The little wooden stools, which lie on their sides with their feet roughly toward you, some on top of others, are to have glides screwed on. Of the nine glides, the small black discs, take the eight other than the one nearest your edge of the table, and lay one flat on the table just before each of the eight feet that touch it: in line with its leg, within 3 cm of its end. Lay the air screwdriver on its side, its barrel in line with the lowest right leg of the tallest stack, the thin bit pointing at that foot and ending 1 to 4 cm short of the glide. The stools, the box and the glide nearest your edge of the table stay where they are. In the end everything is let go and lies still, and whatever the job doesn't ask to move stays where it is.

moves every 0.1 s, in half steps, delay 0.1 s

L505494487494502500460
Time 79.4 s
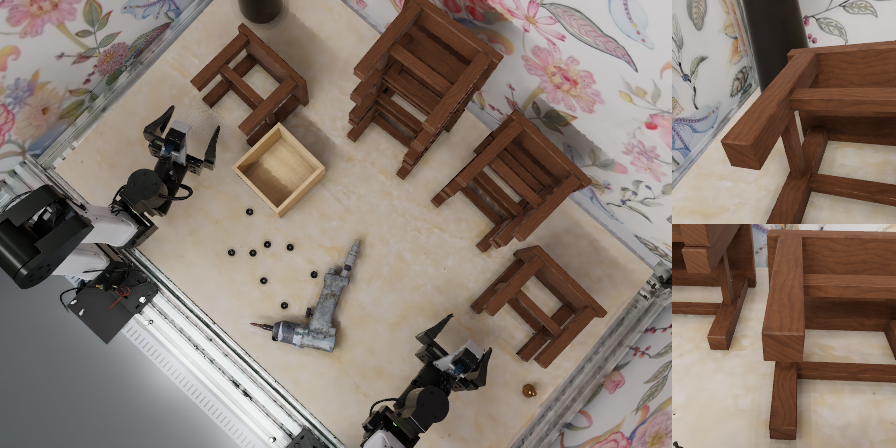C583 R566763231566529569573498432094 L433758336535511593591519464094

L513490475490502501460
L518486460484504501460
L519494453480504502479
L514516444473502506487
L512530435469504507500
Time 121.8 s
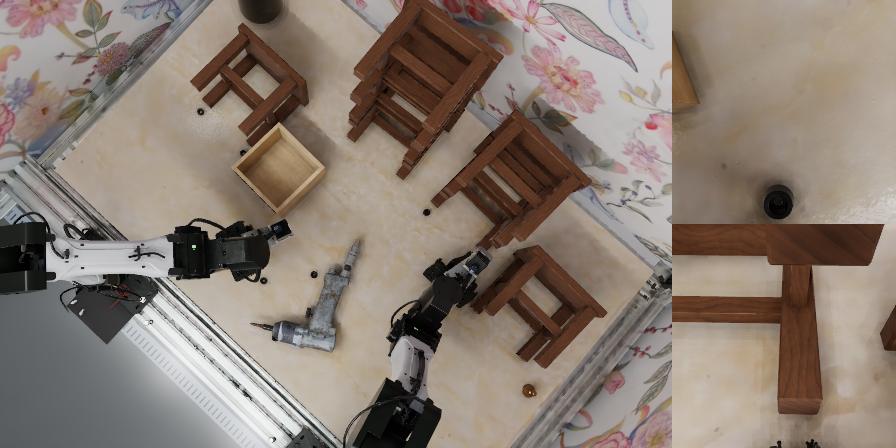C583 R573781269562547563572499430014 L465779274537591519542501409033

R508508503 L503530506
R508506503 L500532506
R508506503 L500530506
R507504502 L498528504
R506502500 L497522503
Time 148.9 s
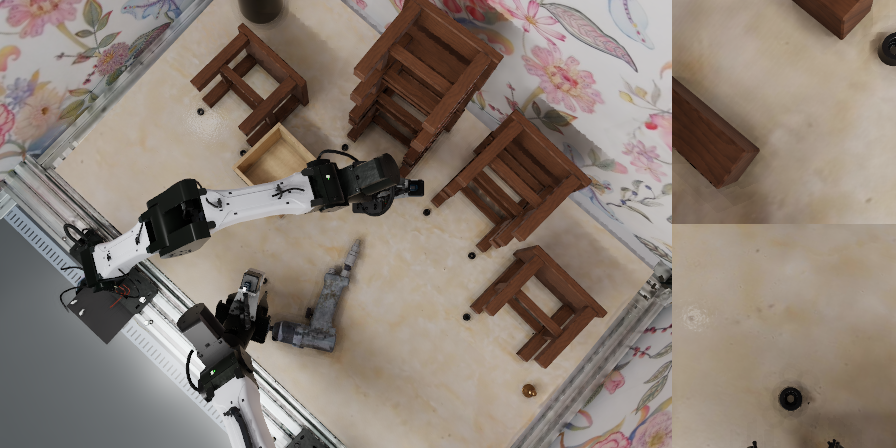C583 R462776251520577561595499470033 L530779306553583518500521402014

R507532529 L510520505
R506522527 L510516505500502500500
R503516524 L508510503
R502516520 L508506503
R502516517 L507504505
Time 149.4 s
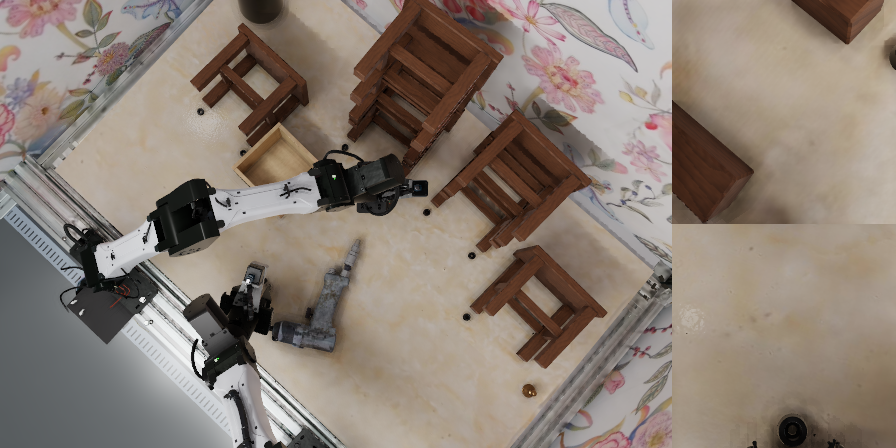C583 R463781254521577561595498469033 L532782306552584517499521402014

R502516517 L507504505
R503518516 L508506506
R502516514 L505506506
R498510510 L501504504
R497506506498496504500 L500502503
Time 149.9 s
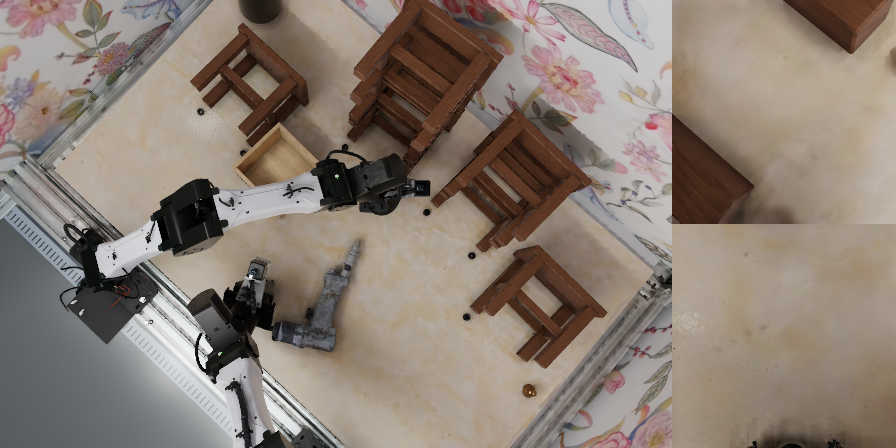C583 R464784256522576561595498468033 L534783307553583517499521402014

R497504506498496504500
R497504506498496504500
R497504506498496504500
R498504504
R497502503
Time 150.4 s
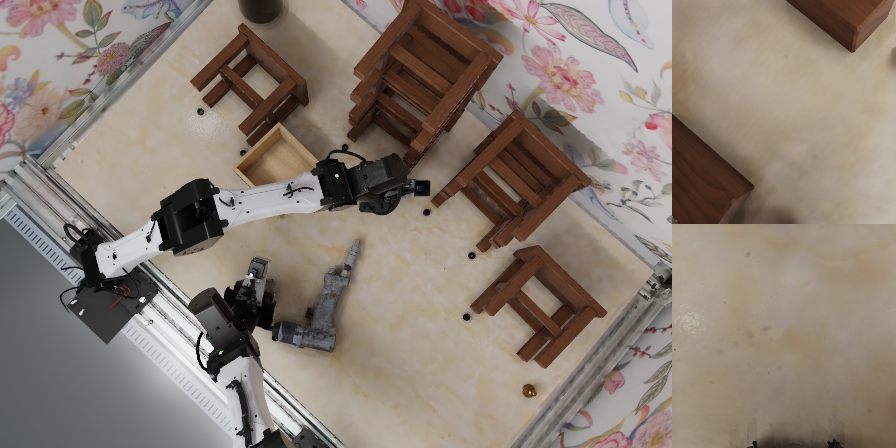C583 R464784257521577561595499469033 L534783307553583517499521402014

hold
hold
hold
hold
hold
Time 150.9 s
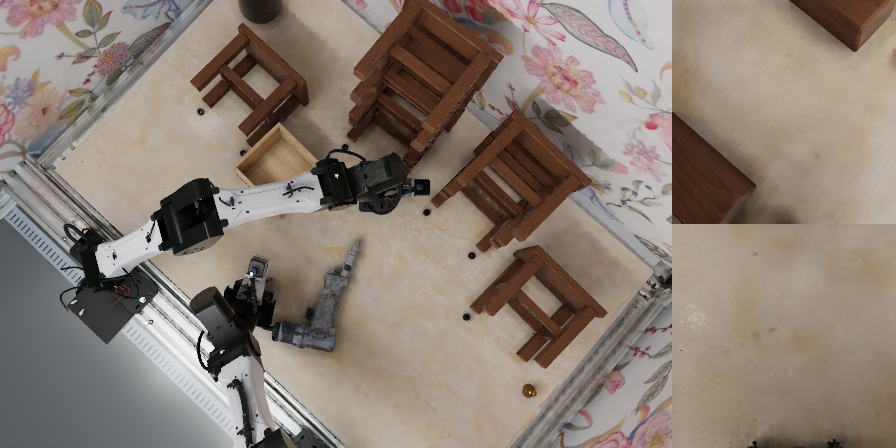C583 R464784257519577561595500470033 L533783307553583517499521402014

R501500499500502500476 L500500500500500500514
R500500500500500500476 L500500500500500500512
R500500500500500500487 L500500500500500500508
R500500500500500500495
R500500500500500500495
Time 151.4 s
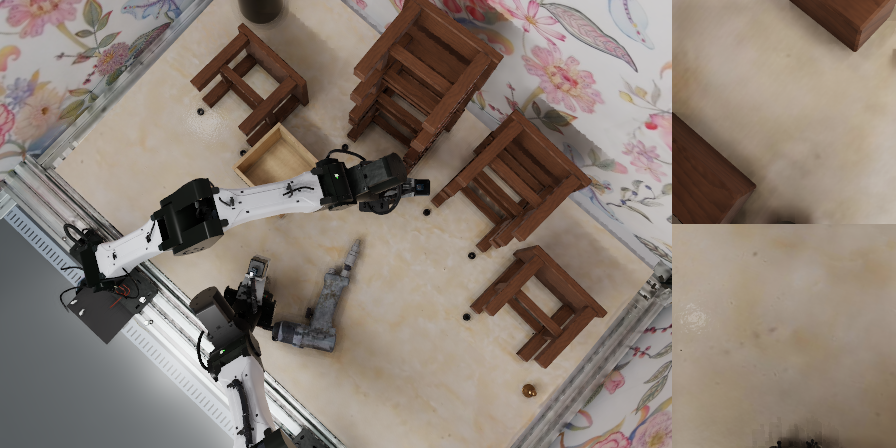C583 R464784257519577561595500470014 L534783307553583517499521402025

R500500500500500500495
R501480499500500500504 L496490498
R503460500 L492482497
R516444494500506500500 L487470495
R530430489501510501500 L482458492
R551430478503516503500 L478448490
R567438472504520504500 L476436489
R578452464503526503500 L477426486
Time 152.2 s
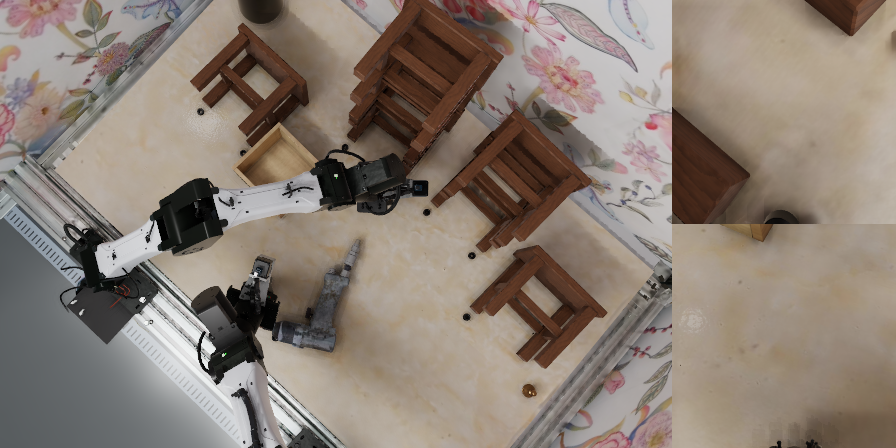C583 R468776257521577561594501467014 L532784306551585517499520402025

R586468455500528503500 L477426483500498494500
R590476451499528501500 L476438479500494497500
R592478452499530501500 L477448475500492497500
R592478452501530501500 L474458472499484499500
R590480453501530501500 L474462462497480500500
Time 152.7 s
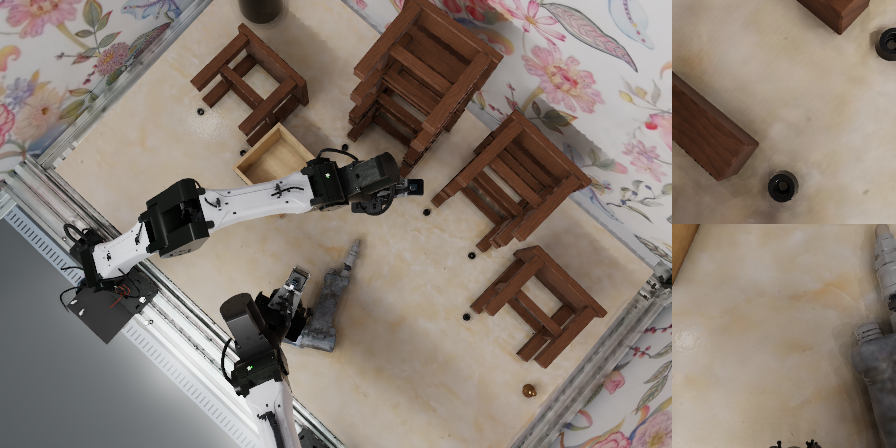C583 R483770252528577558587505452014 L529778305551584517501520402025

R590484451501530501500 L475458455497474497500
R589488452503530500500 L473456452497468497500
R589492452503528500500 L471456453497464497500
R589494452503528500500 L471454456496462496500
R587496453503528500500 L467456460497460497500
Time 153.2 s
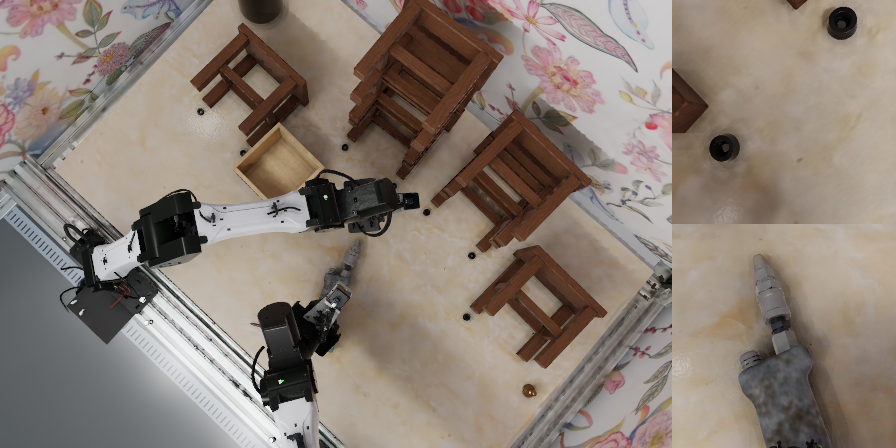C583 R500767245537576553577507436014 L525778296547586521513517402025

R584498456501526501500 L462458461496460498500
R580504457501526501500 L462458461497460497500
R578506459503524503500 L461460460497460497500
R574508460504522502500 L458462460497460497500
R574506463507522502500 L458462460497460497500
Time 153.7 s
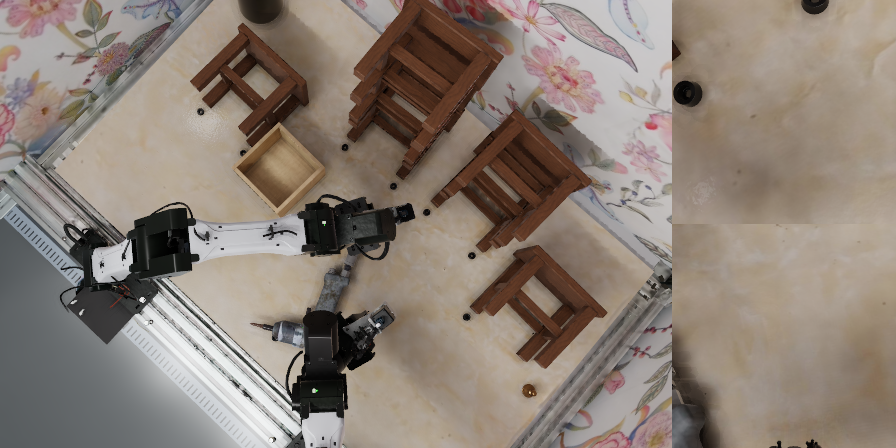C583 R519768238547576545562508422014 L522776287542587526531513406025

R572504467507522502500 L455464462499460499500
R572502470508520500500 L455464462499460499500
R574502471508520500500 L454466464499458499500
R572502472508518500500 L452466462499458499500
R573502474508518500500 L454464464499458499500
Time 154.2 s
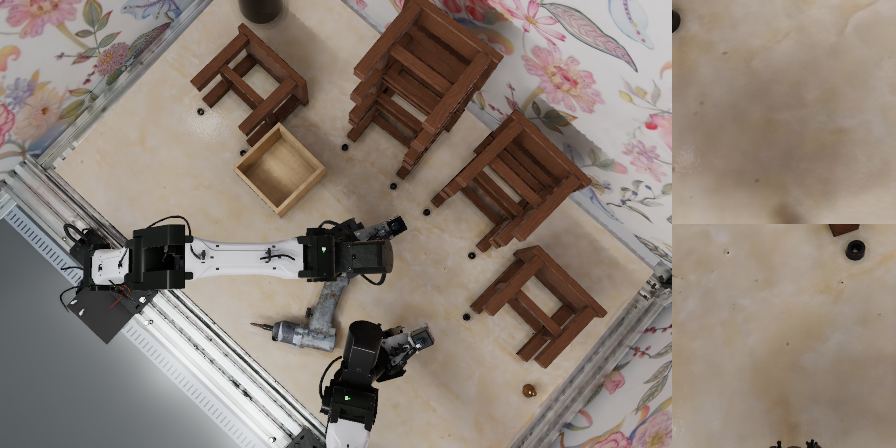C583 R536770230554576537546510412014 L517776277535588530549510413025

R572504475508518500500 L454462464499460496500
R571508474508518500500 L456458464500460494500
R571512474506518500500 L459454464500460494500
R571512474506518500500 L458454465500460494500
R573508474506520500500 L461454465500460494500
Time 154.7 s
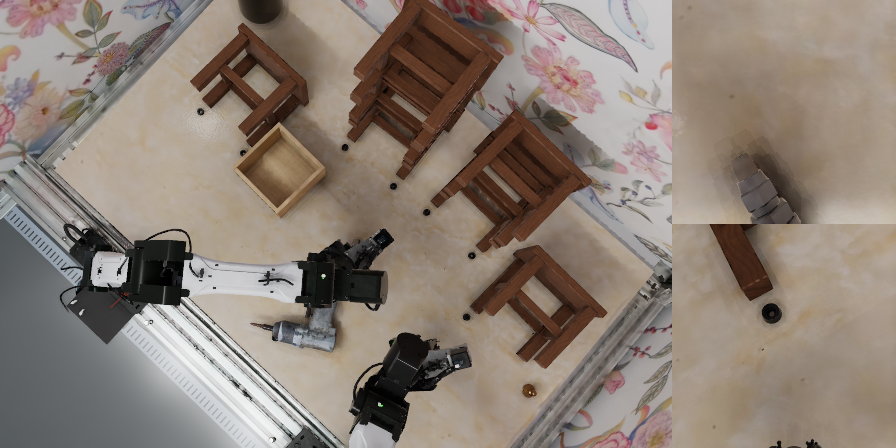C583 R552772224559575530529514406014 L511777268528590533565508424025

R573502477507520499500 L459458467502460493500
R577496481510520496500 L459462467502460493500
R581488486512520495500 L456468467502460496500
R584486486512520495500 L458468468502462496500
R584486486512520495500 L458472468502462496500
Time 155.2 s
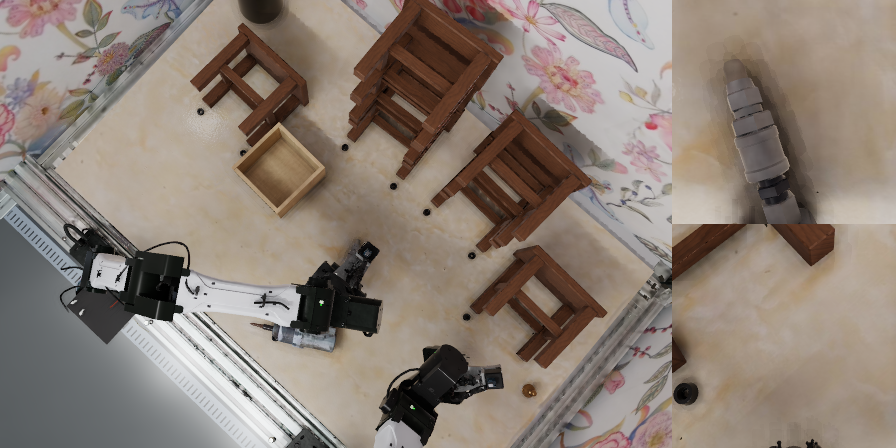C583 R567775216563575520512515402014 L507775258523591535578504438025

R579488485512520495500 L458480471504464499500
R554488494509512495500 L463482483506470500500
R547492498509510495500 L467486487507472499500
R543492499509508495500 L466496493507474502500
R547494498507510496500 L466500493508478503500
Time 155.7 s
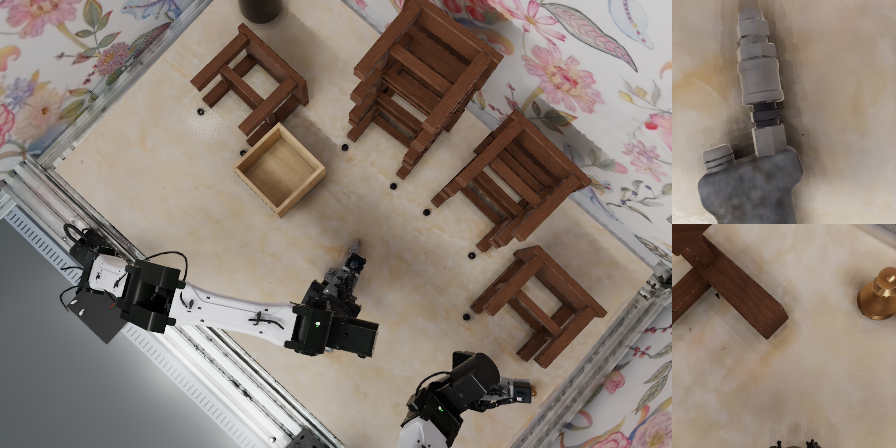C583 R580776212565574514500518402014 L504773251520591535588499452025

R541492498507508496500 L468500491508482503500
R534494504506506495500 L472500493510482505500
R525496507506504495500 L473500494510484505500
R522500507506502495500 L473502497510486505500
R522498507506502495500 L472502499510486505500
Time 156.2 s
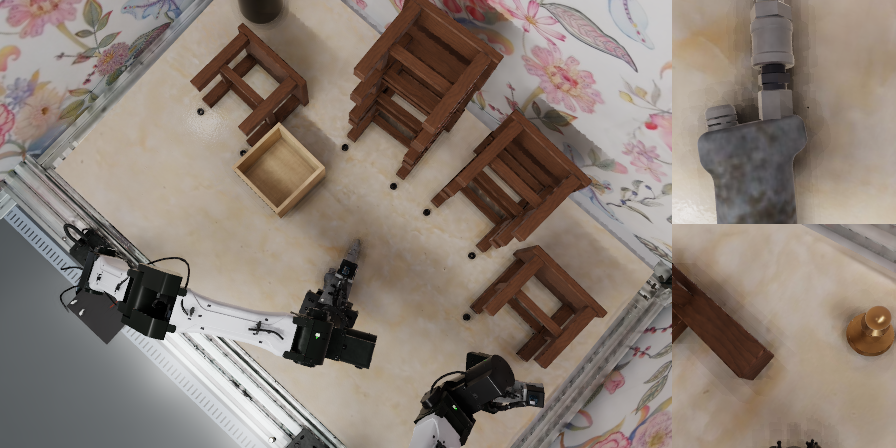C583 R586777211566574511495519402014 L502773247518592535592497460025

R524498505506502495500 L472500499510486505500
R524496508506502495500 L472502499510488505500
R521494508504500496500 L474500502511490506500
R515490508504500496500 L477498505511492506500
R510488508504500496500 L478498509511494506500
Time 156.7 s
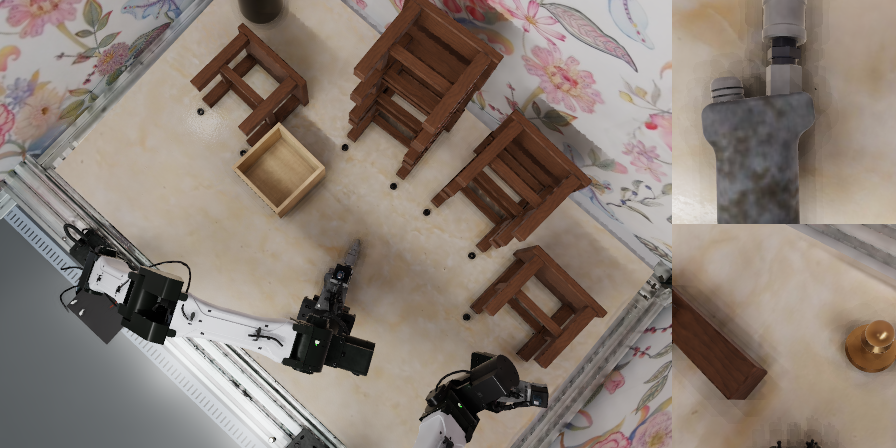C583 R589779210567574510494519402014 L501774245517592535594496466025

R507488507 L478496512511496506500
R507490507 L478496512511498506500
R507490507 L478496512511498506500
R505490506 L481496509511498506500
R504492504 L484498506507498505500
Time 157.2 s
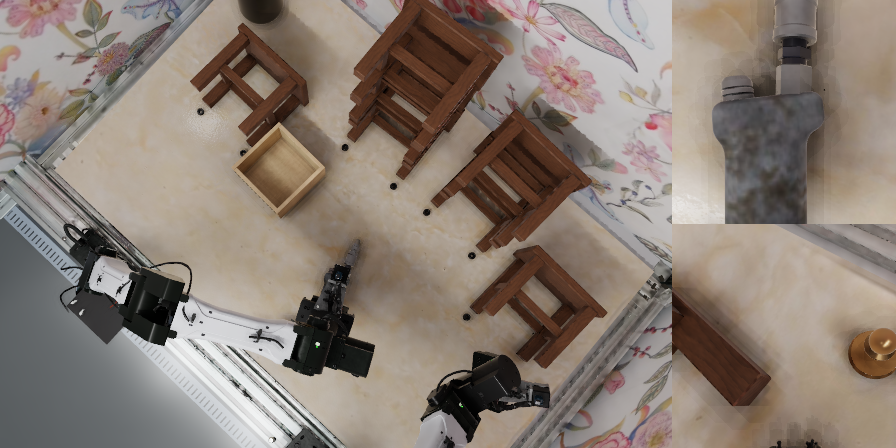C583 R589779211567573511494520402014 L500774245515591538594498467025

R503494503 L490498507
R501496501 L496500504
hold
hold
hold
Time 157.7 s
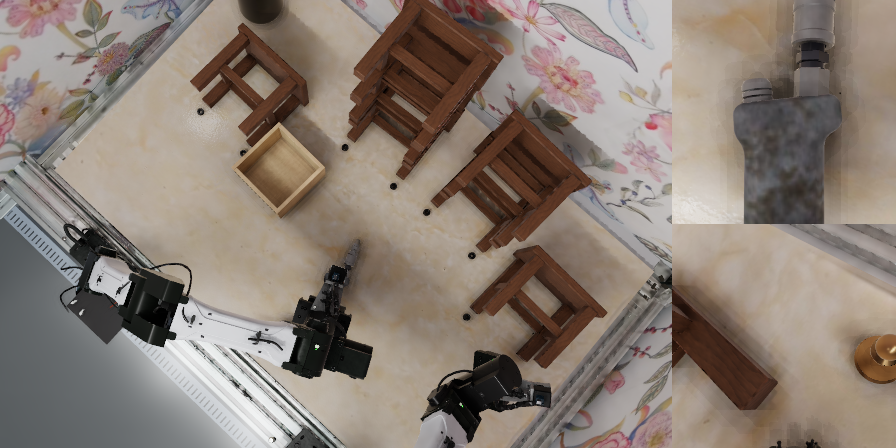C583 R590778211568573512494521402014 L498774246513591540595500468025

hold
hold
hold
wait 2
L501500499500502500540
L501500499500502500540
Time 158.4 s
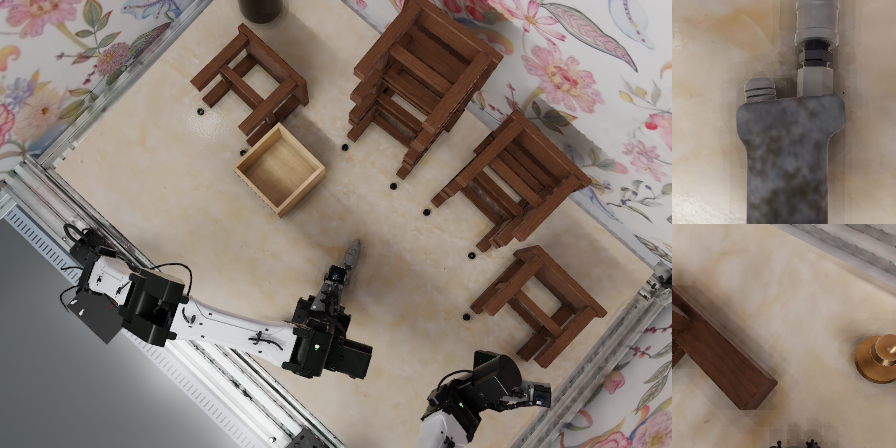C583 R590778211568573512494521402014 L498774246513591540595501468034

R501502501 L503502500500502500523
R503502500 L503506503
R508510500 L505520509
R513516502 L506530513
R515522502 L509532513
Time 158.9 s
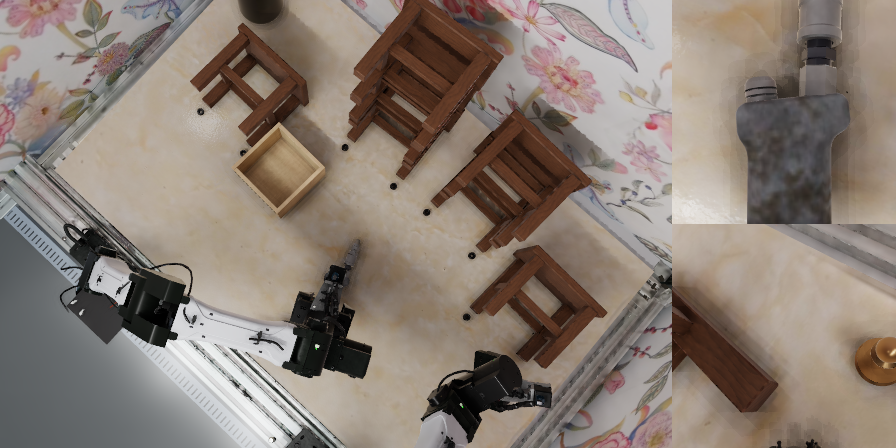C583 R590778211568572512494522403014 L497776246513591540595501468066

R514526504 L513530515
R511522503 L514526512
R510518505 L512526511
R510516505 L510526508
R510516505 L508528509
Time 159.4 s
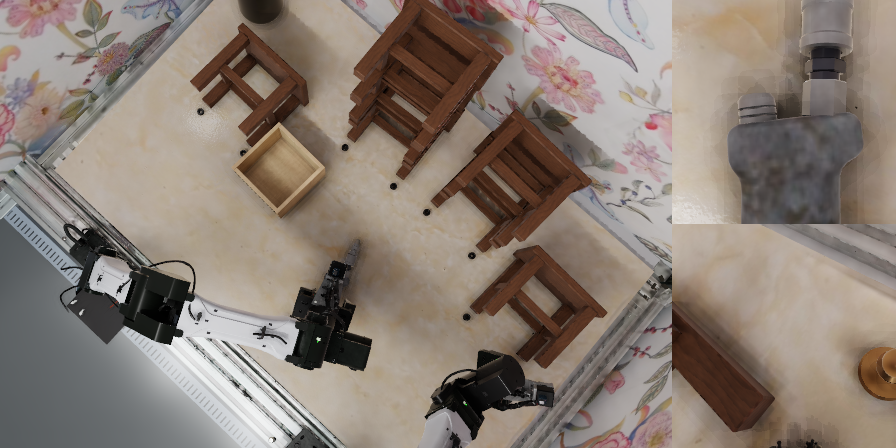C583 R592781212568572512493522403014 L498779249514591540595500468066

R508518503 L508530509
R508516503 L505528509
R506514503 L505524506
R504514502 L504518504
R503512500 L504516504
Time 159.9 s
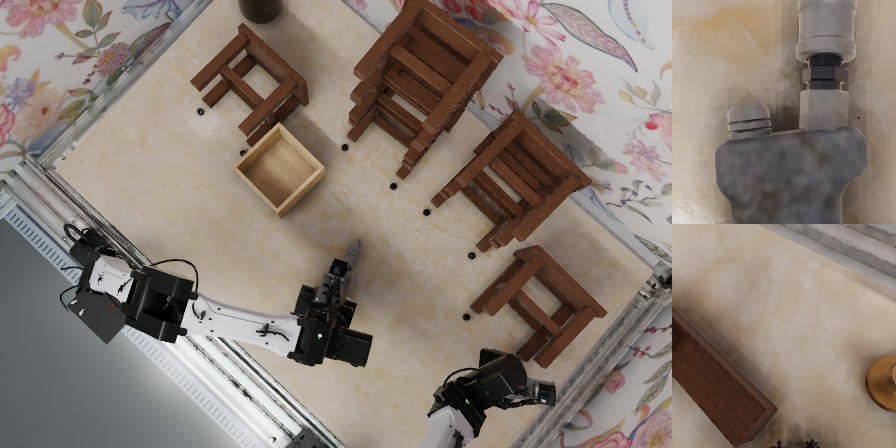C583 R593781212569572512493523403014 L499782249514591540595499468066

R500514500 L503514503
R500514500 L501514504
R500514500 L501512504
R500512500 L501508501
R500506500
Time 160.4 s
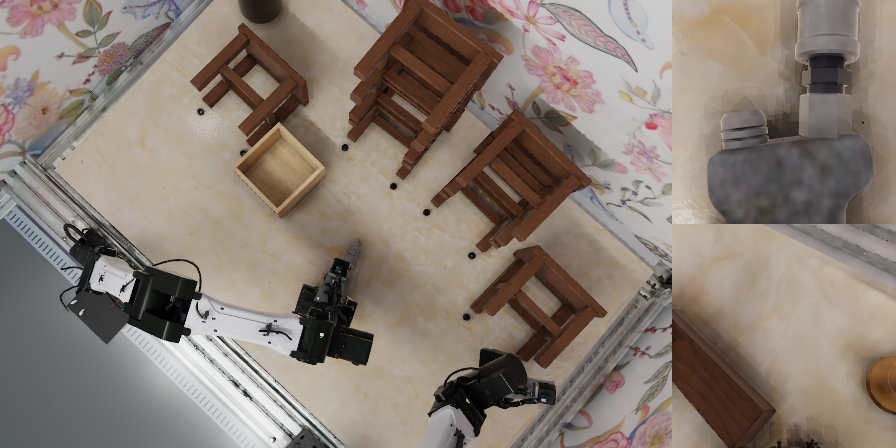C583 R594783212568572512494522403014 L499784250514591540594501467066

hold
hold
R500498500500500500514 L500500500500500500460
R500500500500500500510 L500500500500500500460
R499500499500500500506 L500500500500500500460
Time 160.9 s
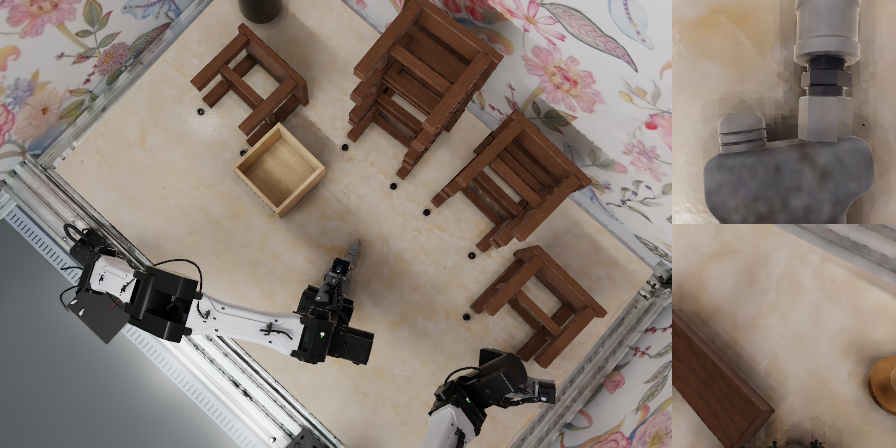C583 R594783212568573512494521402021 L499784250514591540594501467044

L500500500500500500461
L500500500500500500461
L500500500500500500461
R493488498 L500482500
R485478498 L500462500
R476464495 L500446500500502500490
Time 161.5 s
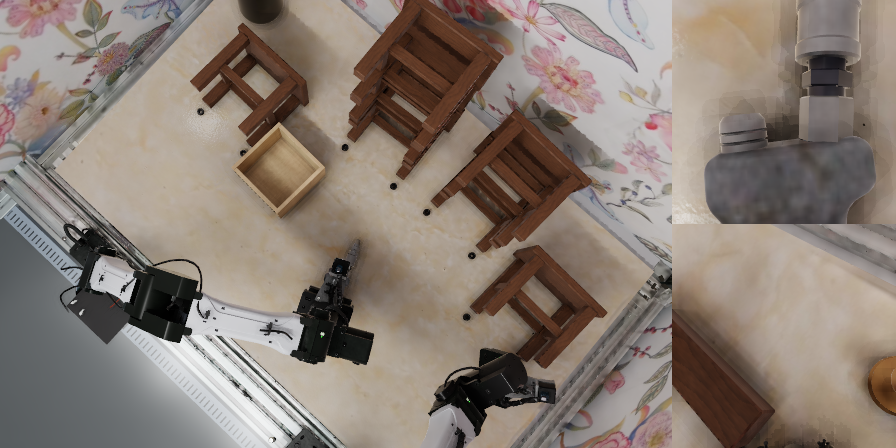C583 R594783212568573512494521402024 L499784250513591540594501467040

R468452491 L501430499500506500490
R458448481 L507426499501514501490
R445458472 L514422498503524500490
R435468464495502507500 L527426494501536499490
R433472458494502508500 L537428491502546496490
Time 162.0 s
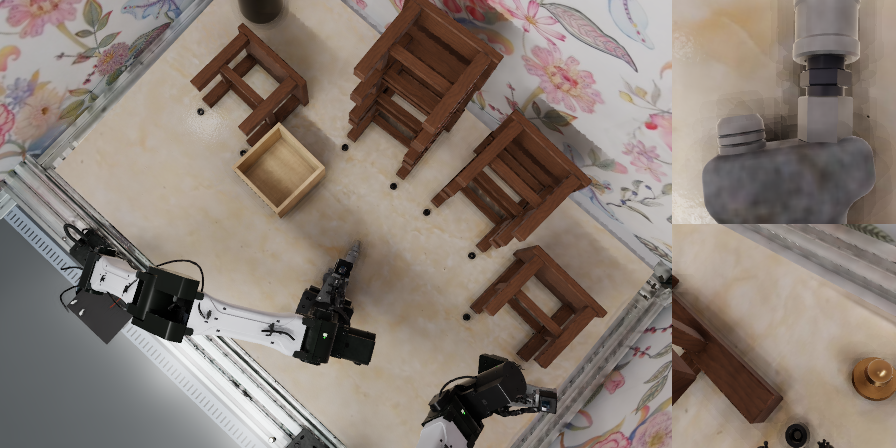C583 R590773210570570514495524403024 L499783250510591540592507461040

R449486468495502507500 L543430488502552496490
R463500477495502507500 L547432487504556496490
R474514486495502507500 L549432485504558496490
R476516489495502507500 L549434485506558495490
R479514492495502507500 L553432484506558495490
